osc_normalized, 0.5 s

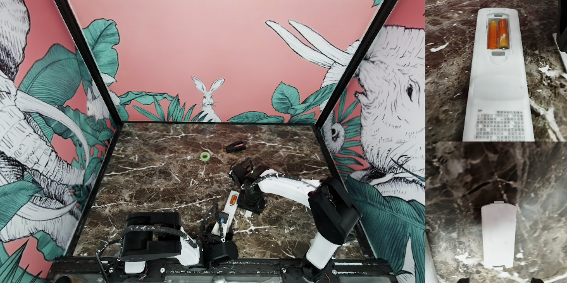R 214 -110 43, -4 -4 -100, -37 -93 5, 39. L 162 -7 15, 80 -34 -50, -38 -93 2, 48. Camera -128 47 889, 64 0 -77, 1 -100 1

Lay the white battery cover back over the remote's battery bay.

[-0.002, 0.003, 0.000, -0.003, -0.001, -0.009, 0.13, 0.000, 0.000, 0.000, 0.000, 0.000, 0.000, 0.27]
